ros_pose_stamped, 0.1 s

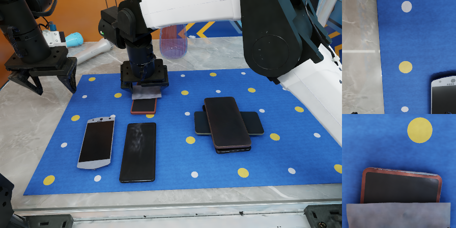R 376 94 25, 34 4 -94, 7 -100 -2, 78. L 285 289 106, 7 0 -100, 0 -100 0, 76. Camera -108 26 392, 72 0 -70, -3 -100 -3
right_pose: {position: {x: 0.3757, y: 0.0939, z: 0.0255}, orientation: {x: -0.985, y: -0.033, z: -0.171, w: 0.013}}
right_gripper: {position: 0.0779}
left_pose: {position: {x: 0.2847, y: 0.2894, z: 0.1061}, orientation: {x: 0.999, y: 0.000, z: 0.036, w: 0.002}}
left_gripper: {position: 0.0759}

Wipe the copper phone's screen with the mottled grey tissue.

right_pose: {position: {x: 0.3502, y: 0.1006, z: 0.0413}, orientation: {x: -0.983, y: -0.034, z: -0.180, w: 0.031}}
right_gripper: {position: 0.0666}
left_pose: {position: {x: 0.2846, y: 0.2893, z: 0.1060}, orientation: {x: 0.999, y: 0.000, z: 0.036, w: 0.002}}
left_gripper: {position: 0.0748}
